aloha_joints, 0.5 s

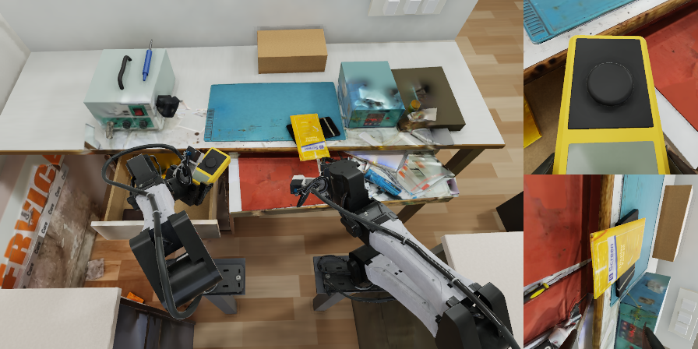R joints 26 42 18 -8 16 -81, 264 -126 132, 85 12 -51, 50 8 86, 42. L joints 31 69 30 -27 43 55, 262 227 86, 61 -43 -67, -57 -82 1, 71. Camera -162 43 871, 48 1 -87, -2 -100 -2
[0.534, 1.198, 0.530, -0.479, 0.756, 0.966, 0.77, 0.451, 0.735, 0.316, -0.147, 0.276, -1.406, 0.46]

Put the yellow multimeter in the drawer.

[0.590, 1.141, 0.429, -0.357, 0.583, 0.697, 0.60, 0.451, 0.735, 0.316, -0.147, 0.276, -1.406, 0.46]
